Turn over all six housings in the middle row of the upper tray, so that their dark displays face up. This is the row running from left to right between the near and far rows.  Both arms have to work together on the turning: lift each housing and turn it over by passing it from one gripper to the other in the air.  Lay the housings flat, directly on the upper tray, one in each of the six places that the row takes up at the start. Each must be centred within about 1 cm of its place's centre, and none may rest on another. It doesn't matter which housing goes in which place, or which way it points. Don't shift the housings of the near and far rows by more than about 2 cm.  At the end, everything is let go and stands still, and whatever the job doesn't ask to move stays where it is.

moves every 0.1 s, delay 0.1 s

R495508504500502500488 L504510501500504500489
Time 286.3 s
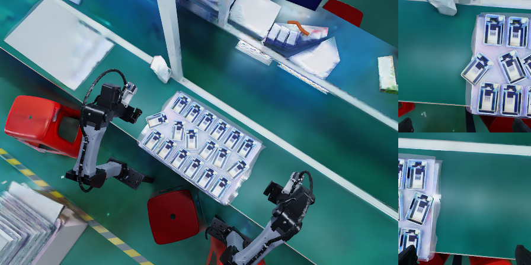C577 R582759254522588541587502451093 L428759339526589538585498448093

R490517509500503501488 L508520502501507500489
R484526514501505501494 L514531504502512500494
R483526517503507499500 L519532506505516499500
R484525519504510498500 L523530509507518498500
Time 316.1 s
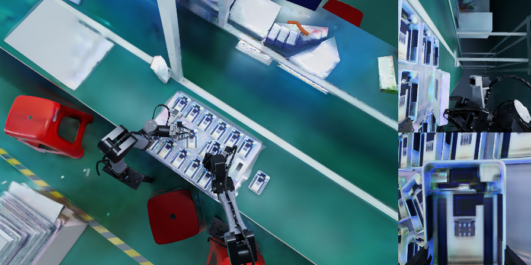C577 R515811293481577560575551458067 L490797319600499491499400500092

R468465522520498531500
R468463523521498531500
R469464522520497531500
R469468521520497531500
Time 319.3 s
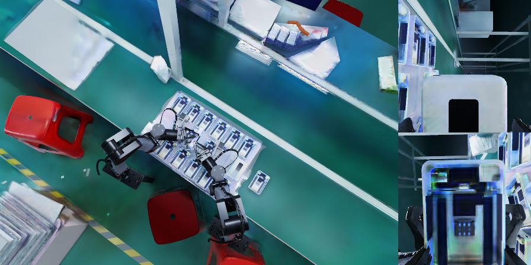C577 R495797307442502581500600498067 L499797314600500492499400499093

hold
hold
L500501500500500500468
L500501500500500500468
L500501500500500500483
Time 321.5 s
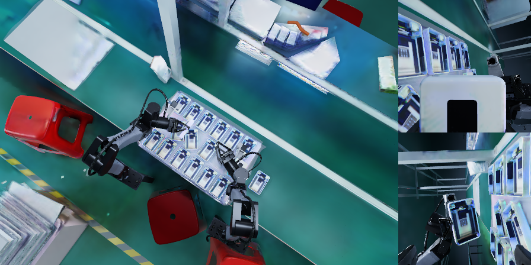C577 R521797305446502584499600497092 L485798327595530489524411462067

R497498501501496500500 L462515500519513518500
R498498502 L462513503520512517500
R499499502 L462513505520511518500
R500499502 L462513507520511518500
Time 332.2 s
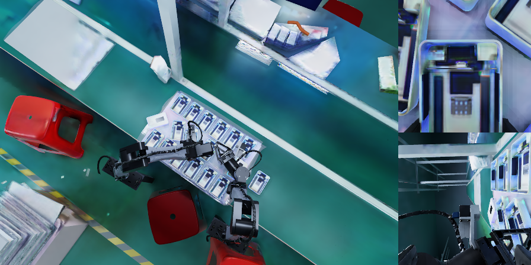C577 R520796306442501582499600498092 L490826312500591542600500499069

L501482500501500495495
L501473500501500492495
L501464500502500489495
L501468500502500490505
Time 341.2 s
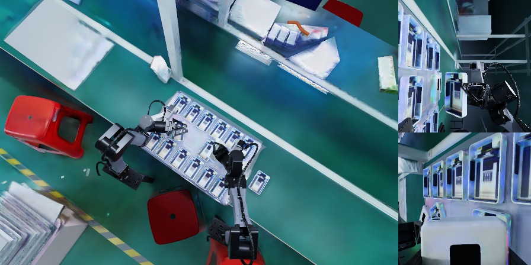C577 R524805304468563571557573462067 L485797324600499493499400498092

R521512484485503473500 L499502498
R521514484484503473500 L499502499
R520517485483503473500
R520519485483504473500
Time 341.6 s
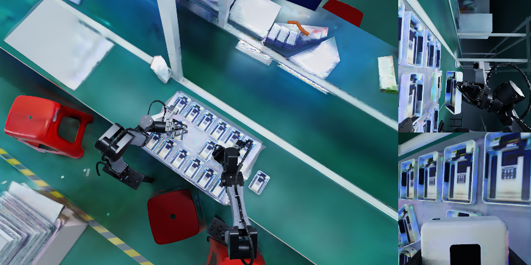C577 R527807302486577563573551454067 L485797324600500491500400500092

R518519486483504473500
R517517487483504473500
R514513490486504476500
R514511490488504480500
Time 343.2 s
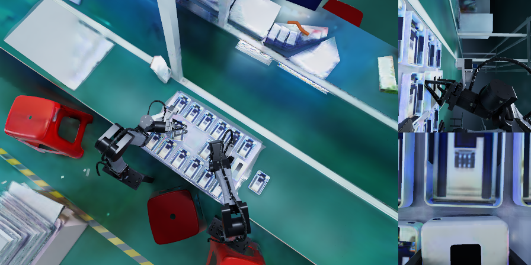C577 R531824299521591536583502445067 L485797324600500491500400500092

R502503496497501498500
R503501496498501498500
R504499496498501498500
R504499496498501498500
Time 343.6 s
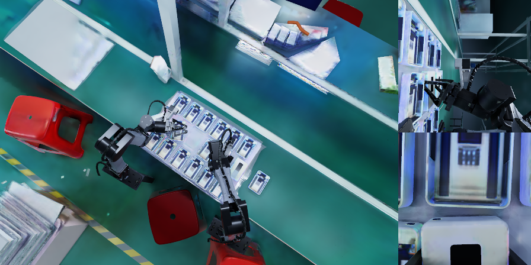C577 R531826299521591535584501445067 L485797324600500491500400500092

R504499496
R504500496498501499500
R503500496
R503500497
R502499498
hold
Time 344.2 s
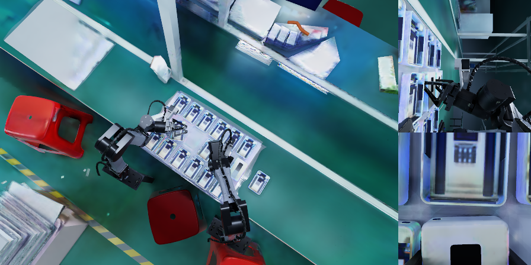C577 R531826298522592533583500445067 L485797324600500491500400500092

hold
hold
hold
R500499500500501500514
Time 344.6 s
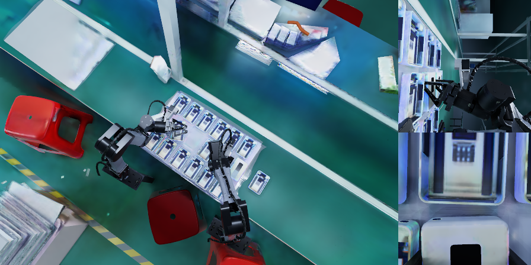C577 R531826298523592533583499445067 L485797324600500491500400500092

R499499500500501500506
R500490501503501500500
R500483500505501501500
R499475500507501502500
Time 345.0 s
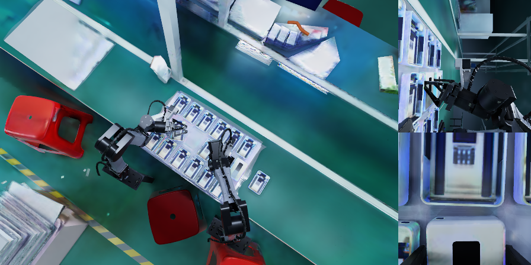C577 R532825298523592533583499445073 L485797324600500491500400500092

R498467500509501502500
R484476499507501502500
R471489498503502501500
R459500498500502501500
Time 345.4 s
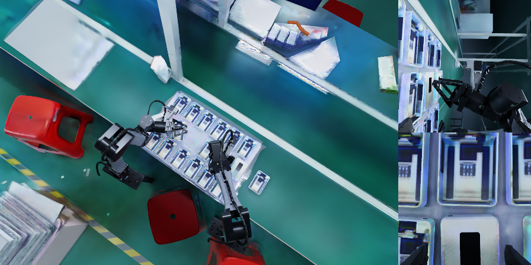C577 R530817299522589540583504444073 L485797324600500491500400500092

R460503499499504502500
R469507498498505501500
R478509496497506500500
R483507496497505500500
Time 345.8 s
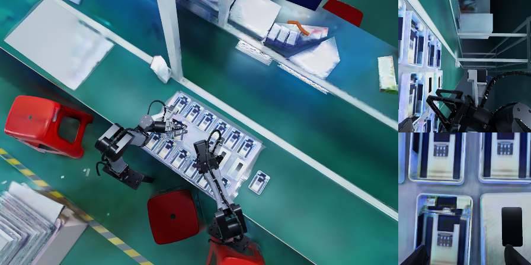C577 R516817300521589540583506445073 L485797324600500491500400500092

R487506497498504500500
R489505497498504500500
R491505497498503500500
R491505497498503500500
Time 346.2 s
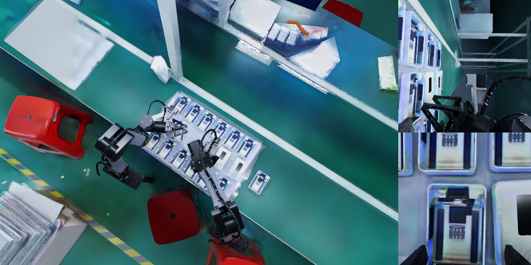C577 R512817300522590539581505442073 L485797324600500491500400500092

R491506497
R491506497
R492506497
R495505497
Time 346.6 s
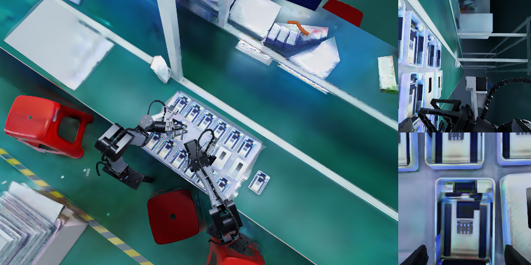C577 R509818300522590538581506441073 L485797324600500491500400500092

R498505497
R499504498
R500505498
R499505498
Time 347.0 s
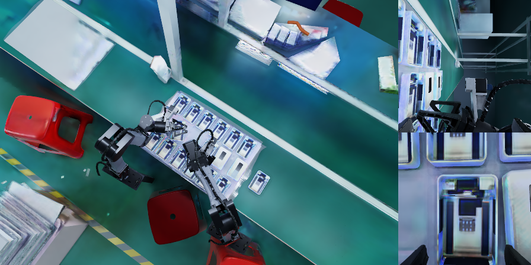C577 R508818300522590538580506441073 L485797324600500491500400500092

R499505498
R500504498
R500502499
hold
hold
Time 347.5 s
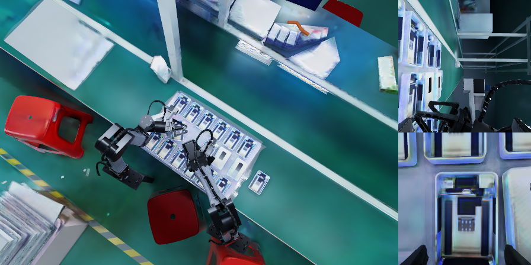C577 R508819299523590537580504440073 L485797324600500491500400500092

R499505499498500499506
R499510499497501499506
R499512499497501498500
R499512498497501499500
R499509499498501499500
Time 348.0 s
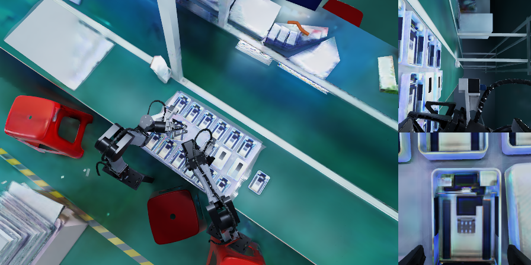C577 R507822299524591534580502440079 L485797324600500491500400500092

R499507500498501499500
R499507500
R499507500
R500505499
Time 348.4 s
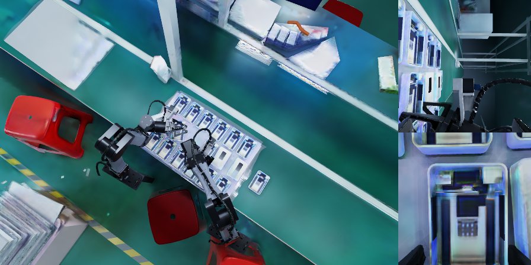C577 R507825299525591533579500439079 L485797324600500491500400500092

R500503499
R500502499
R501502499
R501502499
R501502499
R501502498
R501502498
R501501498
R501501498
R501501499
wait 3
R500500499499500500482
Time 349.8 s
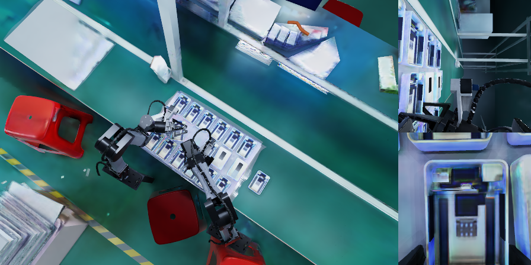C577 R507825299526591532579499439079 L485797324600500491500400500092

R500500499499500500482
R500491500501500501490
R499482502504500502494
R499472502507500503494
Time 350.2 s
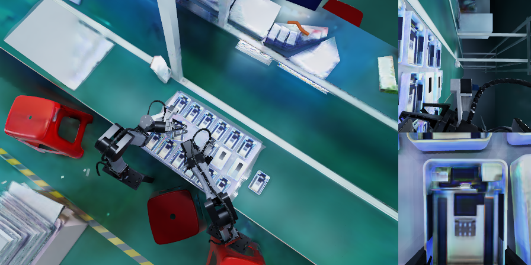C577 R507825299526591532579499439067 L485797324600500491500400500092

R499462503509500505494
R498460504512499509504
R496464505513499513500
R493471505514498518500
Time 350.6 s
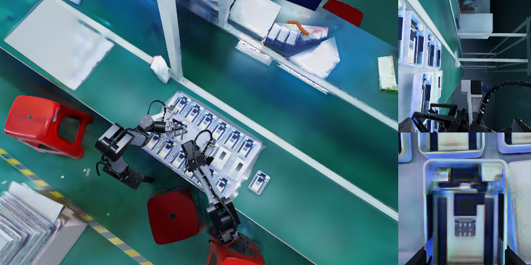C577 R507819298523590537579505439067 L485797324600500491500400500092

R489473509516497523500
R487471513519496527500
R483467517521495529500
R480463519523494530500
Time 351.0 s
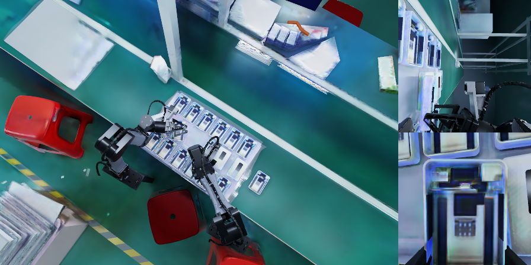C577 R508817296508589545576523440067 L485797324600500491500400500092

R478461521523494530500
R477460520524494530500
R478458520524494531500
R478457519525494531500
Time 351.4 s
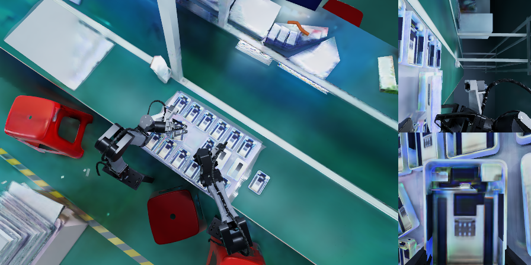C577 R506814298488581557568549446067 L485797324600500491500400500092

R479453520526494531500
R478450520527494531500
R479447520527494531500
R479446518528494532500 L503500498
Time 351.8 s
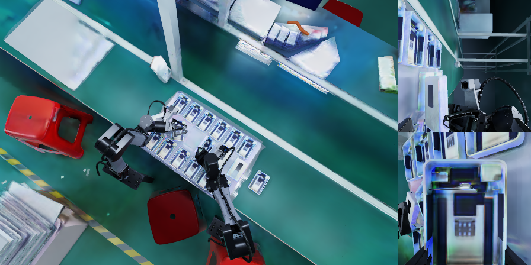C577 R504812299470567568554571454067 L485797324600500491500400500092

R480446517529494532500 L505500497
R481448515529494531500 L511500493
R483451515529494531500 L516500490
R485457513529493530500 L520500488
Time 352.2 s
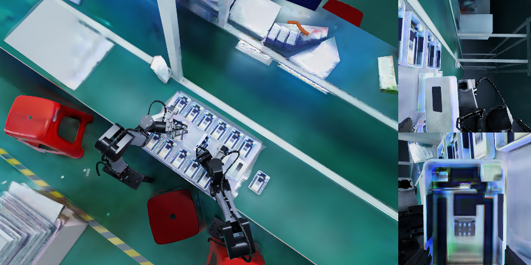C577 R501808302455545577533589467067 L486797323600500492500400500092

R488459510529493530500 L520500490
R490455507528494526500 L516500494
R491450505527494522500 L514500498
R492448503524494515500 L517500497
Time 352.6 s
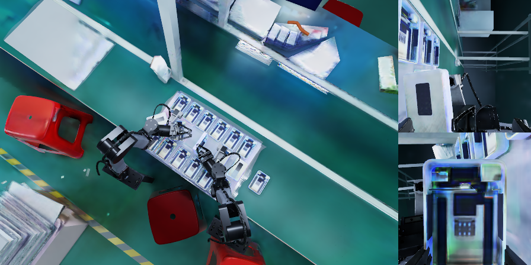C577 R499809304447524582511597478067 L491797318600500490500400499092

R494453502520495510500 L520500495
R496463500516495506500 L518502495
R496471499512496504500 L517504496
R497477498510496503500 L515506498
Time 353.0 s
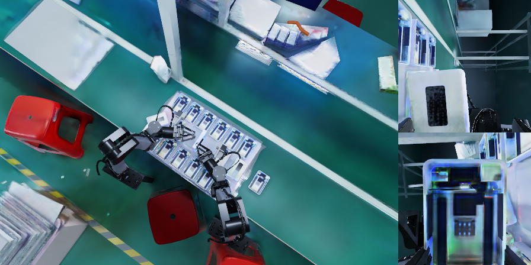C577 R498803306445510583502599489067 L495796316600499491499400498092

R497479498509496502500 L516507497
R497482498508497501500 L514507497
R498486499506498501500 L514508498498500502500
R498490499504499500500 L513508498497500502500
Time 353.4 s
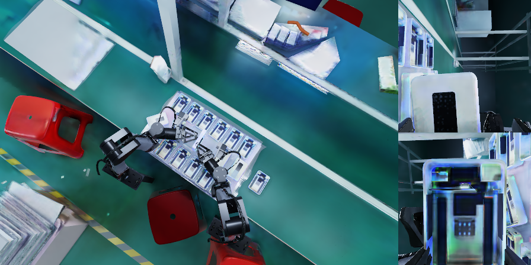C577 R497799305443504582500600495067 L498795315600498491498400497092

R499494500 L514509497497500502500
R498495499 L513509496497500502500
R499496500 L511508497497500502500
R500497500 L508507500
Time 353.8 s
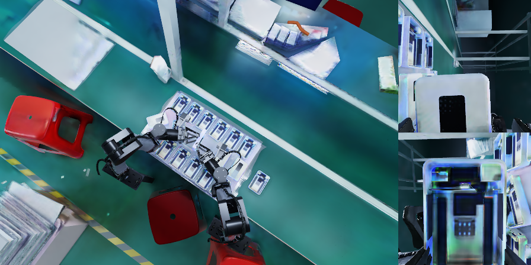C577 R498798305443502582500600497067 L500796313600498491498400498092

R500498500 L506506501
R500498501 L506507500
L506507500
L506507500
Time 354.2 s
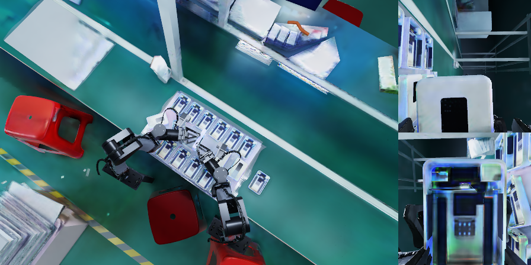C577 R498798305443502582500600497067 L501796314600499492498400498092

L505506500
L503503500
L501502500
hold
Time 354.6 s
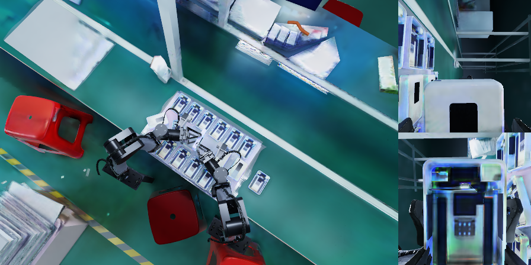C577 R498797305443502582500600498067 L502797314600499492499400499092

hold
hold
hold
hold
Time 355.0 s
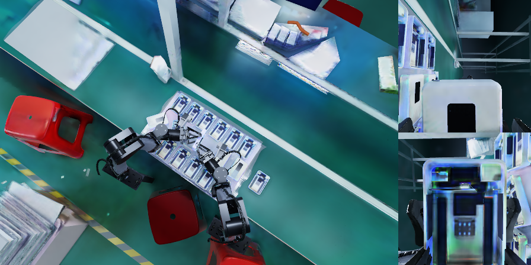C577 R498798305443503582500600497067 L502797314600500492500400500092

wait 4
L500500500501500500469
L500500500501500500469
L500500500501500500483
L500501499500500500494
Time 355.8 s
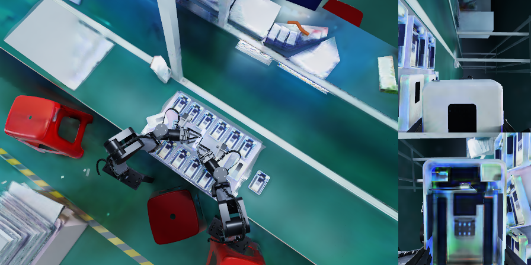C577 R498798305443503582500600497067 L502797314600500492500400500067

L500500499500500500494
L500500500500500500494
R500499500501500501526 L500500500500500500504
R500499500500500501526
R509500494500500501516 L495500502
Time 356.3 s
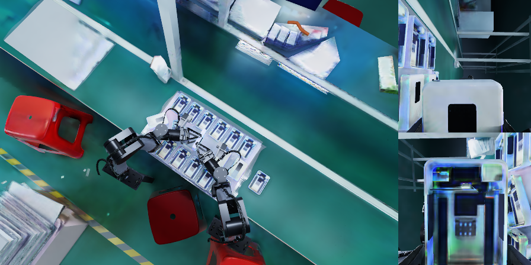C577 R498797306443502582500600498084 L502798314600500492500400500067

R518501489 L491499505
R526502485 L489499506504500505500
R530503484 L488500506506499509500
R528503484 L490498504510499515500
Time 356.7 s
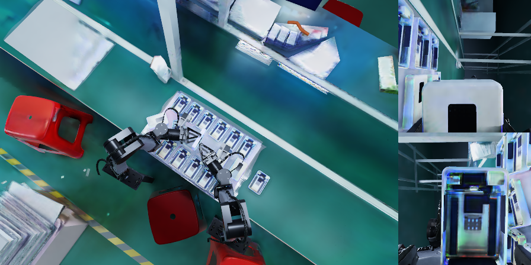C577 R503796304444501583500600499092 L501799315600503492503400500067

R526504484499497500500 L492497502513499519500
R525504484498496500500 L493502504514498524500
R524504484498496500500 L493509505514497527500
R517505485498496500500 L491520503513497529500
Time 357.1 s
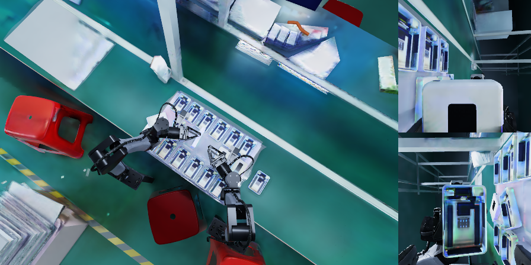C577 R513795301445500584500600500092 L500795316598519495518403486067

R511507486497496500500 L490527501512497530500
R503509489497496501500 L488527502512497530500
R501508491497497501500 L487523503514497529500
R499508493497498501500 L487516505515497528500
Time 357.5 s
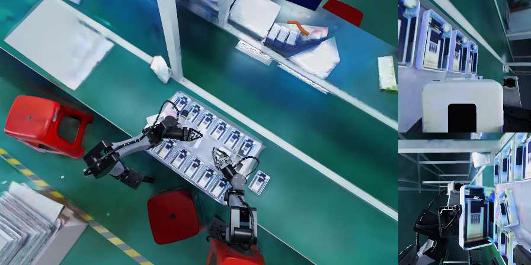C577 R517794299443500583500600500092 L500801317589545501544413476067

R500509494497499501500 L487513505516496527500
R501508495497499501500 L487512506516496527500
R501508495497499501500 L486513507516496527500
R501508496497499501500 L485515509515496527500
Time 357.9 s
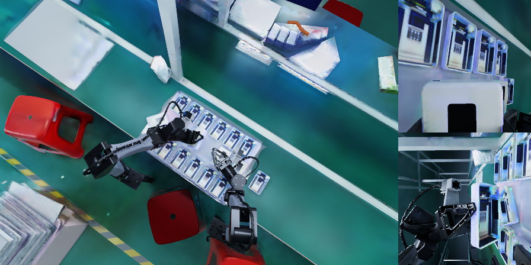C577 R516795298443500582500600500092 L499804317575565511564432465067

R501506498 L485519509515495528500
R500504499 L484520509515495529500
R500503500 L484518508515495529500
R501503500 L484515509516495528500
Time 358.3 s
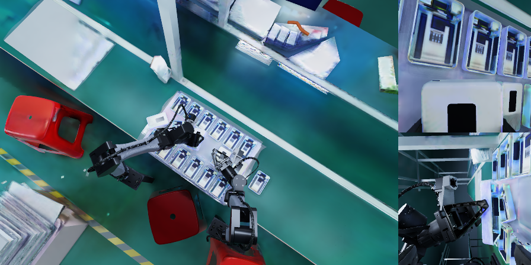C577 R517795297442500581499600499092 L498809317557579522579455457067

R501503500 L484514510516494528500
R501503500 L484512509514494524500
R500503500 L484510509512495520500
L484515508507496516500
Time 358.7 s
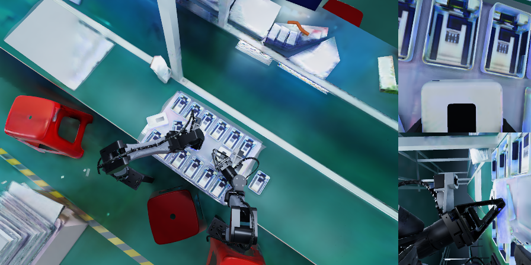C577 R517796297442501581499600498092 L498813318537586534587481455067

L486518508504496513500
L489516506502497510500
L491514505501498508500
L493510504501498506500
